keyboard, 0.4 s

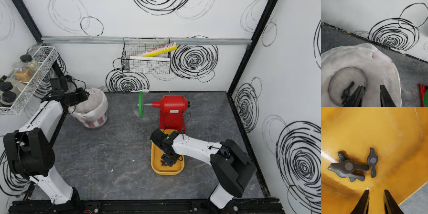R 76 815 363, 15 96 25, 60 -29 74, 23. L -400 658 638, 13 61 78, 90 -40 16, 26. Camera 883, 1 76 64, 100 -1 0

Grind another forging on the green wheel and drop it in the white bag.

R> a16 f12 w23 k6 q2 j12 z12
